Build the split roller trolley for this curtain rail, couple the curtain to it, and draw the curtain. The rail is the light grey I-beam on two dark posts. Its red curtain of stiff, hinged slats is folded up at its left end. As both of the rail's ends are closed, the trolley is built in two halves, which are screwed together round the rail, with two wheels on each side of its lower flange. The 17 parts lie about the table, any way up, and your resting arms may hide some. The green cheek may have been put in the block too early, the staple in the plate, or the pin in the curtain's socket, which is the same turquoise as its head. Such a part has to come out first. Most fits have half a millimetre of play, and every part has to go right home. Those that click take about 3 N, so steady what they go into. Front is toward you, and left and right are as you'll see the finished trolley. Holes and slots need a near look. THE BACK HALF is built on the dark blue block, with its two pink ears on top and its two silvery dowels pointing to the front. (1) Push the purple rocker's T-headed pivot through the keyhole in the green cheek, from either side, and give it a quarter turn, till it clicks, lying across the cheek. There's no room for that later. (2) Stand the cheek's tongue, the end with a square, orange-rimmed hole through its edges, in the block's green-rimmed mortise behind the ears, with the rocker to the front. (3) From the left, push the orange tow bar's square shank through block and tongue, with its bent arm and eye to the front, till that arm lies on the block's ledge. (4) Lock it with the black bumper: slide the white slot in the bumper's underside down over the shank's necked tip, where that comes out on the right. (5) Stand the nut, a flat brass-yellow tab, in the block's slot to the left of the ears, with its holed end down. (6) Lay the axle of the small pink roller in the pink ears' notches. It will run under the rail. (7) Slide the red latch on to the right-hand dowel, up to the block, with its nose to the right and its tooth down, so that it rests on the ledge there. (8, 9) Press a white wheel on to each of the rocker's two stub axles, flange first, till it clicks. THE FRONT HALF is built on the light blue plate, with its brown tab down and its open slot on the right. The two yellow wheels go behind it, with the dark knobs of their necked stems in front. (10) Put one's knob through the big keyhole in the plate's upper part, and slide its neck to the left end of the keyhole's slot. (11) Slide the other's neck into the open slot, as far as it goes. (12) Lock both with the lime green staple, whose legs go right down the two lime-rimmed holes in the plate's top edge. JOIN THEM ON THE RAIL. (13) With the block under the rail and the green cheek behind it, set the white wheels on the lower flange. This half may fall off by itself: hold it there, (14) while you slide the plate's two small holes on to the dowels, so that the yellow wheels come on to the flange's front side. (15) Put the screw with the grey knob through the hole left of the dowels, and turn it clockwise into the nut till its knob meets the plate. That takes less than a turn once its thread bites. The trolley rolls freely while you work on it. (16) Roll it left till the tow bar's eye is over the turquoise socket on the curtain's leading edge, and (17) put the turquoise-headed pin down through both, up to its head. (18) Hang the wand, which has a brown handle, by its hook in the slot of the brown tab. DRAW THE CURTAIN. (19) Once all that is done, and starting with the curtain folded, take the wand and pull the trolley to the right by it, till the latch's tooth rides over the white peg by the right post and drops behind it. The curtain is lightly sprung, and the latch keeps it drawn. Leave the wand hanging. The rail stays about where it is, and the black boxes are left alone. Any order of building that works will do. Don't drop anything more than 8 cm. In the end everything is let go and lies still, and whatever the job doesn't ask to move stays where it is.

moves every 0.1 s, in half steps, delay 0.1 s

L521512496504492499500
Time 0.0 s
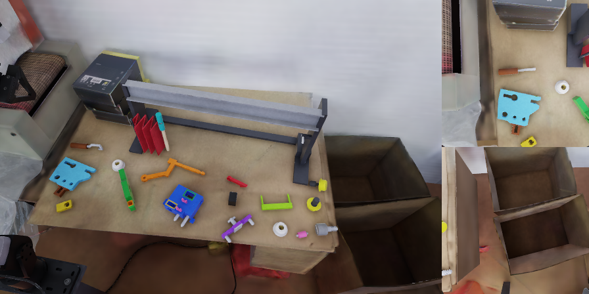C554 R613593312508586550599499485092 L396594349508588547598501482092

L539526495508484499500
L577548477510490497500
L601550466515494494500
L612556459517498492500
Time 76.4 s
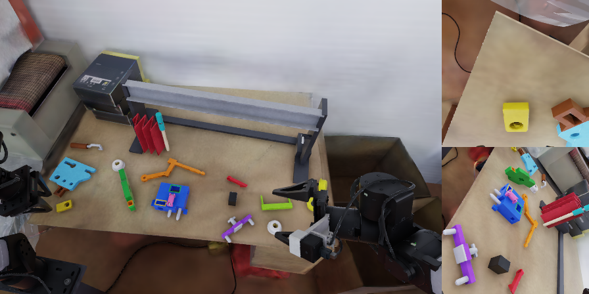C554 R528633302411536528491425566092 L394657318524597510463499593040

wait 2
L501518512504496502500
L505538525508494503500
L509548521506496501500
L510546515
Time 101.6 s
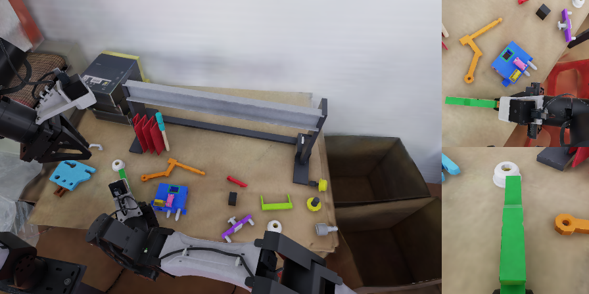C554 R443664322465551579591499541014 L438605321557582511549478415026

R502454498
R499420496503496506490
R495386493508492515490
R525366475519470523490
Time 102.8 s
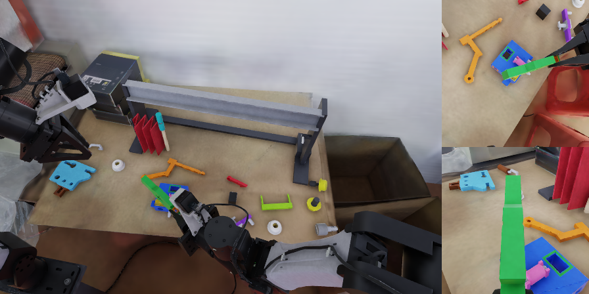C554 R475645311421519558560503580014 L438605321557582511549478415026

R505378478530470536490
R498394480523480527490
R501408478520484521490
R501416478518486520490
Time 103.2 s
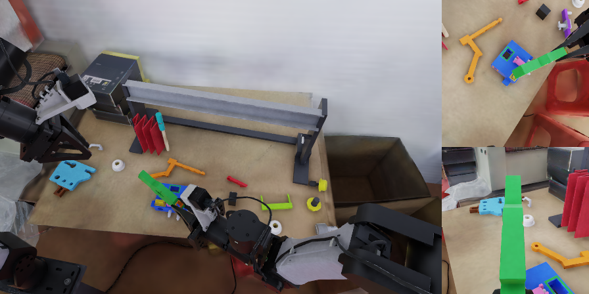C554 R475641311417512554555503583014 L438605321557582511549478415026

R502420480518486518490
R502422482516488518490
R502422482516488518490
R502428484514490518490
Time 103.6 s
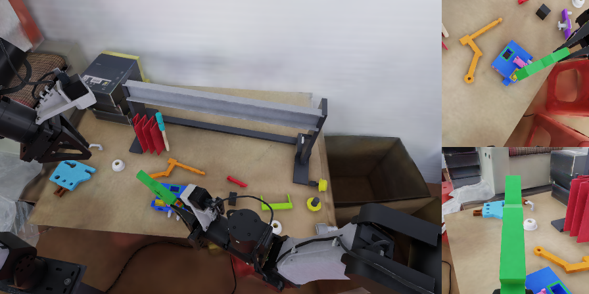C554 R474637310415508553553502585014 L438605321557582511549478415026

R503448488510492513490
R503476492507496507490
R502498496
R500508498
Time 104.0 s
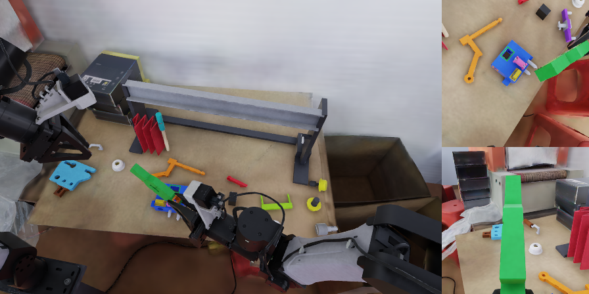C554 R475630309413500550550501587014 L438605321557582511549478415026

R500508500
R500508500
R500508500
R500508500
R498508500
R500508500
R500508502
R500508502
R500508502
R500508502
R500506502
R500506502
R500506502
R498506500
R498506500 L512494499488492486500
R498506500 L522490501473484471500
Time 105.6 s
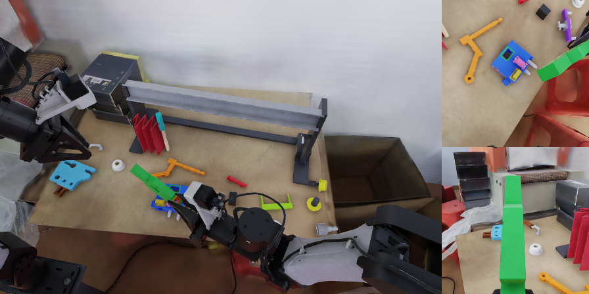C554 R475630309413500550550500587014 L437605321558581511550475417026

R500506502 L530492502459472457500
R500506500 L536492502450468445500
R500506500 L540492499449466441500
R498506500 L542488499453466440500
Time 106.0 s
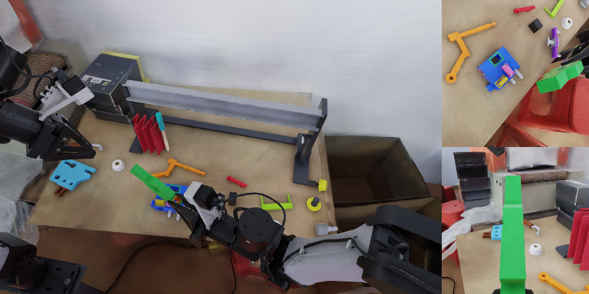C554 R475630309413500550550500587014 L440608322571570506557447437026

R500506500 L545490492453468440516
R500506502 L548492490453466440516
R500504502 L545494492456470446509
L545492497463472453500
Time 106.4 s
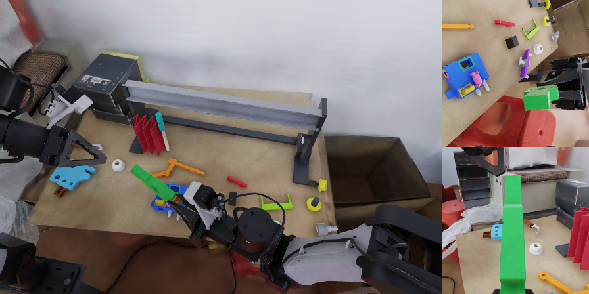C554 R475630309413500550550500587014 L443613320583556507554425462041

L543492493474484465500
L540500483483496476500
L532492488492502485500
L521486495498502488500
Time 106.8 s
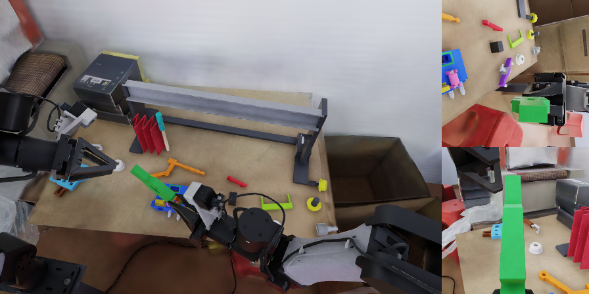C554 R475630309413500550550500587014 L448616318588548507548416476041

L514482500501502490500
L510486497503504492500
L511486495503504494500
L511488495503506494500
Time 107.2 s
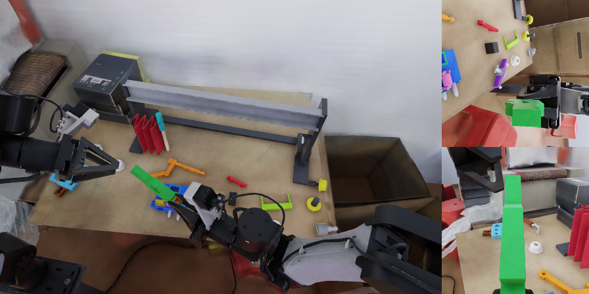C554 R475631309413501550550500587014 L448615318588546508547415477041

L509490495503506494500
L504492497
L502496496
L502498496
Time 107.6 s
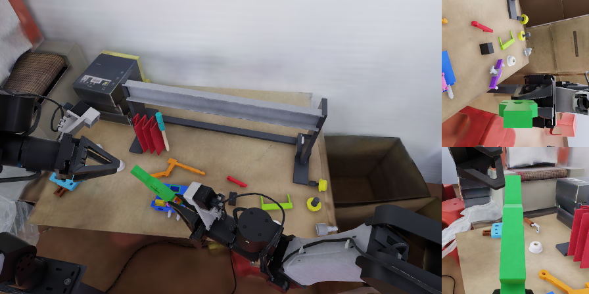C554 R475631309413501550550500587014 L449614318590544507544414475041

hold
hold
hold
hold
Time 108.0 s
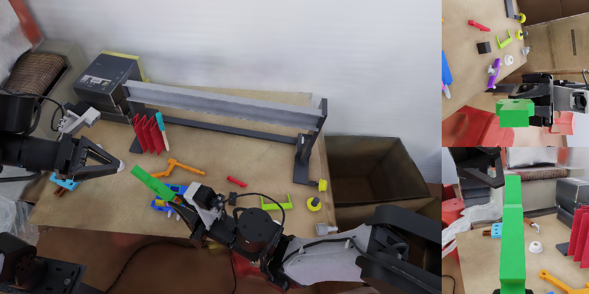C554 R475631309413501550550500587014 L450613318590543507544414475041

L515504510502496500500
L530504518502492498500
L540510519502492498500
L539514523502488498500
L534518522502488500500
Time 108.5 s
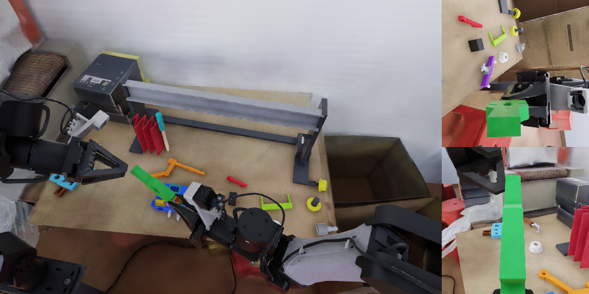C554 R475631309414501550550500586014 L456615316591541504541413473041

L528520522500488502500
R498494498 L522518517498492504500
R497490494 L519518512498496504500
R497490494 L508514519500492504500
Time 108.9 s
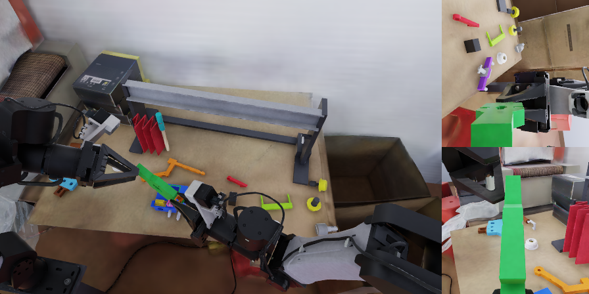C554 R476632310414502552552500586014 L459617315591541502540412474041

R497490494 L504510521501490504500
R497490494 L502508520501490504500
R497490494 L502508520503490504500
R497490494 L501508522503490504500
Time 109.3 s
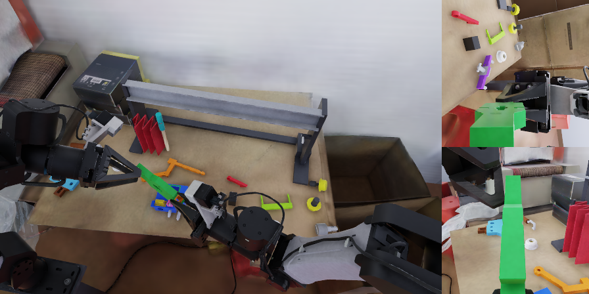C554 R476632310414502552552500586014 L459617315591541502540412475041

R497492496 L501508522503490504500
R497492496 L500506520503492504500
R497492494 L500504518503492504500
R495492493 L498500516504494502500
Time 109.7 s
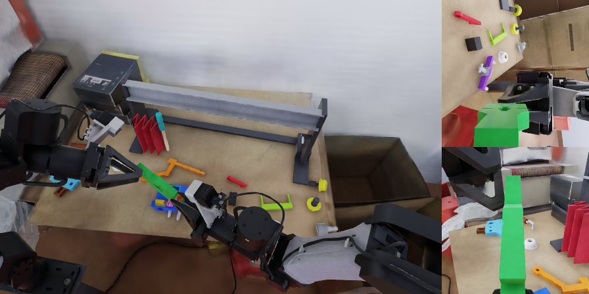C554 R476631310415502552552500585014 L460619316590543504542413476041

R495492491 L498498514504494500500
R498494498 L499496506
R505500511 L500494496
R508502515498506498490 L499496492
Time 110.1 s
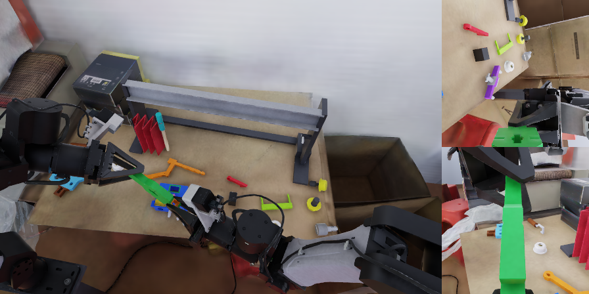C554 R474630307412500548548500588014 L460619319590543508544414474041

R508500515498506498490 L499496490
R506502513 L499496490
R507502511 L499496490
R505502509 L501498492
R505504507 L501496492
R503502506 L499498492
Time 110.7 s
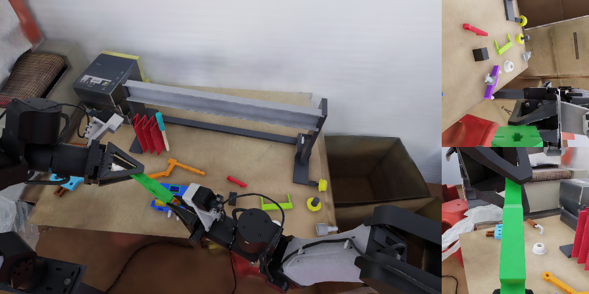C554 R474631308412500548548500588014 L460619318590543507543414475041

R503500504 L499498494
R504498502 L499500496
R502496502
R502494502
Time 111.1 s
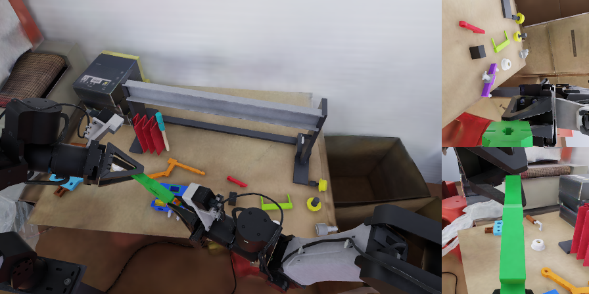C554 R474632308413502549549500587014 L460618318590542506543413475041

R502494502
R502494502
R502494500 L500502500500500502469
R500494500 L500502500500500502469
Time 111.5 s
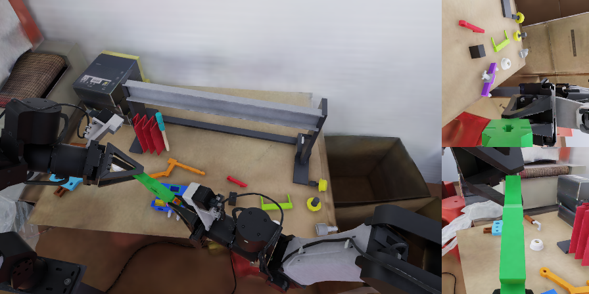C554 R474630309413501549549500587014 L459619318590543506543413476026

L502498500500502500483
R500504500 L502498500502502500488
R500504500 L502498500502502500488
R500504500 L502498498502502500488
R500504500
R500504500
R500504500
R500504500
R500504500
hold
R500504500
R500504500
R500504500
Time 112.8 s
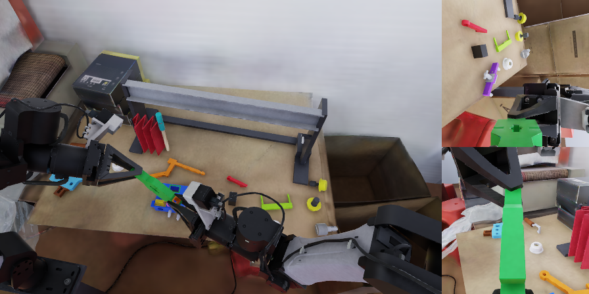C554 R474630309413501549549500587014 L459618318590543506543413476024

R500504500
R500504500
R500504498
R500504500
R500504500
R500504500
R500504500
R500504498
R500504500
R500504500
R500504500
R500504500
R500504500
R500504498
R500504500
R500504500
R500504500500500500515
R500504498500500500515
R500504500500500500513
L500500504494496499490
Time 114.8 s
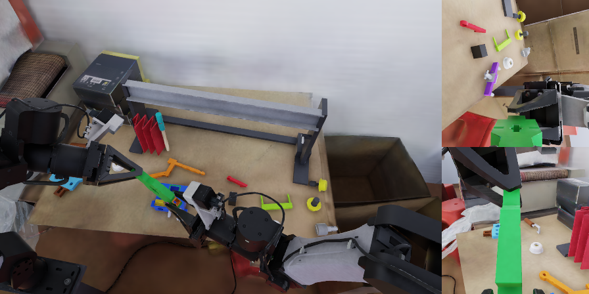C554 R474630309413501549549500587027 L460618317590543506543414471024

L500500504492494499490
L498500504492494499490
R509500495 L498498504492496499490
R515496490 L498500504494496499490
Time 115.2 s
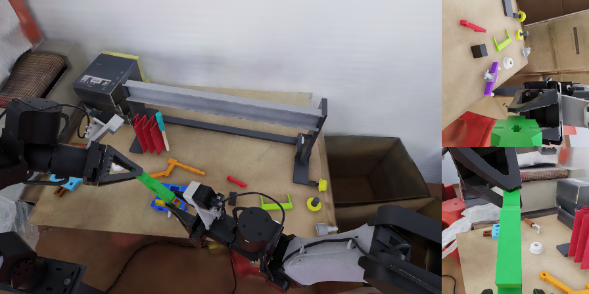C554 R474630309413501549549500587027 L460619317590543506543414473024

R528494483 L500498502
R539488477501500504500
R545480475501502504500
R547470476501502506500
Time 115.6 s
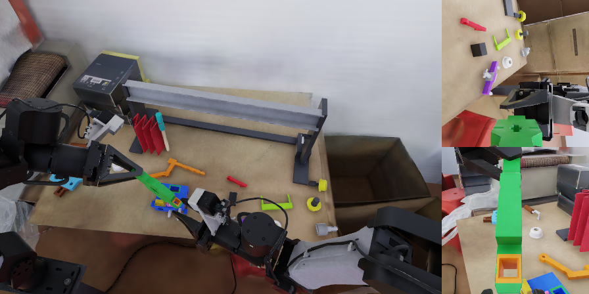C554 R479636306413507549549500587027 L460619317590543506543413476024

R549478482494508499500
R550492486487514490500
R572516491475524473500
R595544494461534457500
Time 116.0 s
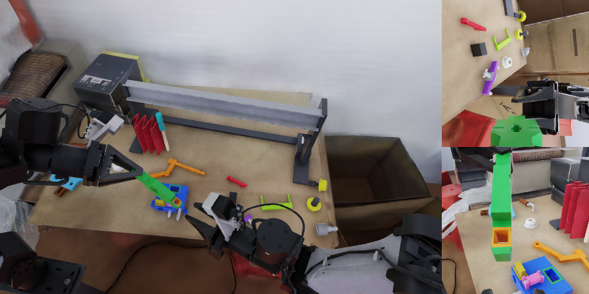C554 R487635305417512554554503584027 L460619317590543506543413476024

R622576489454536448500
R641602485451534442500
R655632483448534435494
R663638484446534433494
